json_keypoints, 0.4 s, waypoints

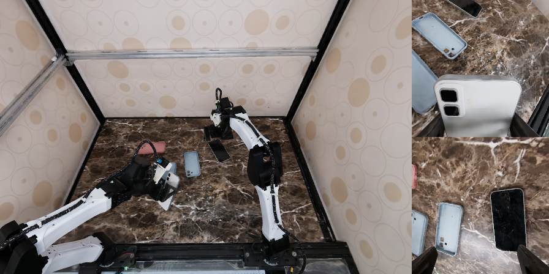R 483 -103 132, 23 35 -91, 28 -92 -28, 94. L 225 87 141, 34 -60 -72, -64 -71 29, 71. Camera -133 -62 885, 64 0 -77, -1 -100 0
{"right": {"points": [454.9, -144.7, 241.0, 467.0, -50.8, 147.9, 499.1, -155.2, 116.2]}, "left": {"points": [183.8, 158.9, 228.4, 195.5, 54.5, 154.5, 254.0, 119.5, 128.4]}}

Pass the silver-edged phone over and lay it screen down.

{"right": {"points": [479.9, -134.1, 201.0, 477.8, -73.0, 82.8, 523.7, -178.0, 83.3]}, "left": {"points": [179.2, 146.1, 233.7, 198.6, 66.4, 137.7, 230.6, 136.1, 118.7]}}
